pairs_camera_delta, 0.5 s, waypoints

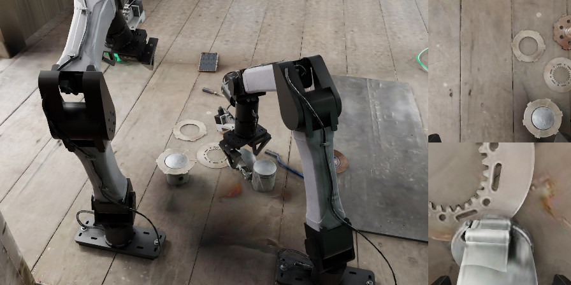R 83 40 1123, 1 76 65, 78 -41 47, 81. L -193 -188 960, 9 37 92, 98 15 -16, 92. Camera 787, 0 -76 -66

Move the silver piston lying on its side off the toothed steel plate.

R: position x=-1 y=+0 z=+0 rotation rx=+0.0 ry=-0.1 rz=+0.2 grip=-40
